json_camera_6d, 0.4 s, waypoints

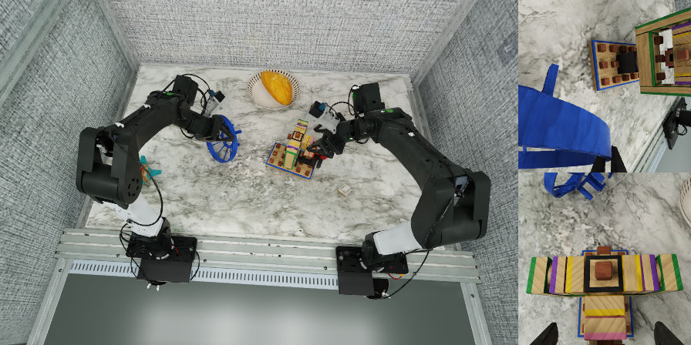R 162 -99 832, -65 8 75, 39 -82 43, 70. L -88 -106 865, 75 27 60, 62 2 -78, 4. Camera 865, 0 -46 -89
{"right": {"position": [0.162, -0.099, 0.832], "rotation": [-0.651, -0.572, -0.499, 0.389, -0.816, 0.428], "gripper": 0.070}, "left": {"position": [-0.088, -0.106, 0.865], "rotation": [0.223, -0.963, 0.154, 0.620, 0.018, -0.784], "gripper": 0.004}}

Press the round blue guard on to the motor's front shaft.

{"right": {"position": [0.162, -0.098, 0.833], "rotation": [-0.653, -0.570, -0.499, 0.387, -0.817, 0.427], "gripper": 0.070}, "left": {"position": [-0.072, -0.122, 0.864], "rotation": [0.453, -0.705, -0.545, 0.274, 0.692, -0.668], "gripper": 0.000}}
